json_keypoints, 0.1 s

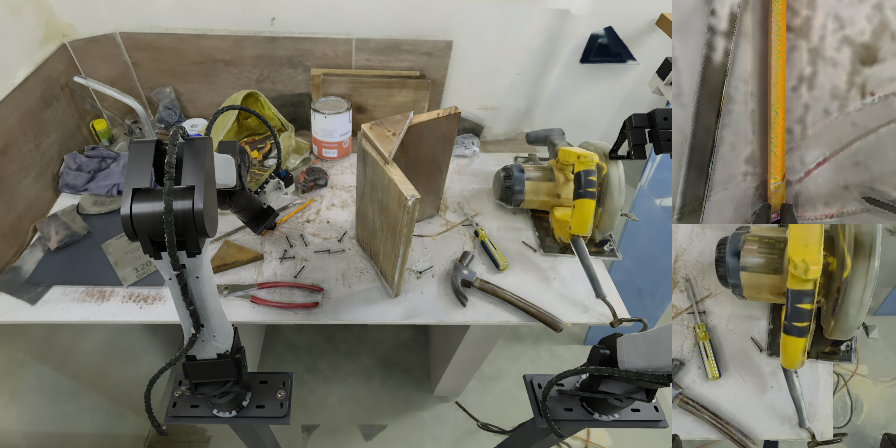R 275 -354 313, 48 1 -88, 1 -100 0, 93. L 378 284 15, 29 -31 -91, -71 -70 1, 6. Camera -215 119 724, 64 2 -77, 1 -100 -1
{"right": {"points": [216.8, -355.0, 418.2, 274.1, -297.7, 313.1, 275.1, -410.9, 312.9]}, "left": {"points": [343.2, 320.7, 123.8, 368.2, 274.7, 15.0, 387.1, 293.2, 14.8]}}

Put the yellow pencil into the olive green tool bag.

{"right": {"points": [216.7, -355.0, 418.2, 274.0, -297.6, 313.2, 275.0, -410.8, 312.9]}, "left": {"points": [318.9, 318.2, 193.7, 350.3, 279.1, 84.2, 364.4, 293.3, 85.0]}}
